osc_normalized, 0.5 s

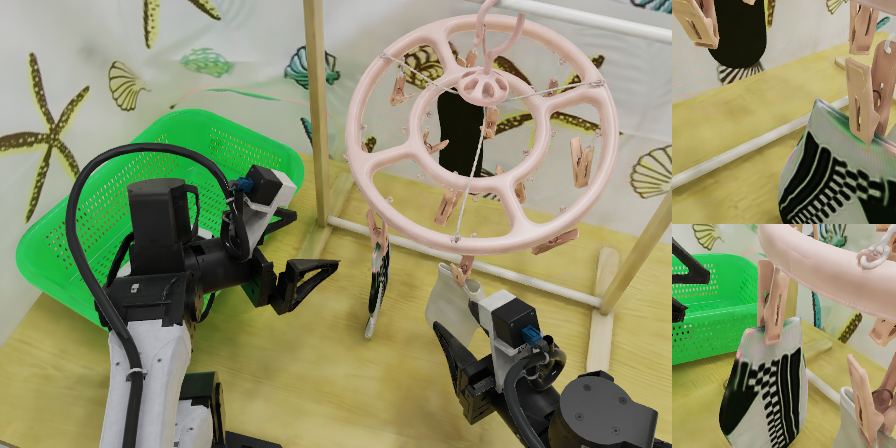R 142 -39 201, 74 67 -9, 68 -73 10, 40. L 210 148 194, 67 -69 -27, -69 -71 11, 90. Camera -222 12 780, 62 14 -77, 24 -97 1

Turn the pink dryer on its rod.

[0.166, -0.288, 0.022, -0.085, 0.123, -0.306, 0.10, 0.008, 0.219, 0.059, 0.050, 0.196, 0.317, -1.00]
